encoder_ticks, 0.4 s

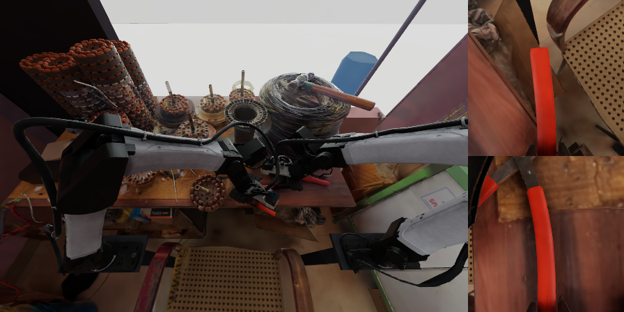R joints 40 98 50 -24 -25 -38, 210 -126 27, -6 52 -85, 99 -9 -12, 13. L joints -62 125 89 -38 29 63, 149 -49 27, -31 -44 -84, -79 62 -3, 13. Camera -39 27 554, 59 -1 -81, -1 -100 0
2508,3161,2619,1775,1763,1611,13,1345,3470,3059,1610,2379,2761,13

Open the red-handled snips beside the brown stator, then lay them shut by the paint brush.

2497,3192,2646,1786,1727,1534,0,1346,3441,3001,1667,2374,2753,0
